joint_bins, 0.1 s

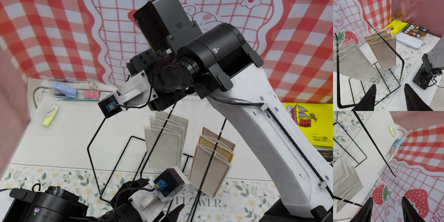R joints 44 94 119 -77 -3 -87, 271 43 356, 41 47 -78, 60 51 62, 48. L joints -100 55 62 -55 -44 -31, 73 -25 285, 59 -60 -54, -75 -65 -11, 46. Camera -87 -29 803, 56 4 -83, 7 -100 0

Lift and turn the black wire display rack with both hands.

133 131 126 129 128 117 125 130 127 123 132 134 128 124
